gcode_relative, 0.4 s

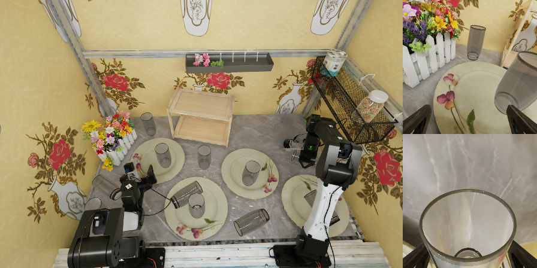R 404 -454 38, -8 -15 -99, 89 -46 0, 91. L 327 331 104, 97 10 -22, 13 -98 14, 91. Camera -125 61 887, 64 0 -77, -2 -100 -1

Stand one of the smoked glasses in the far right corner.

T1 G91 G1 X-0.4 Y0.1 Z0.4
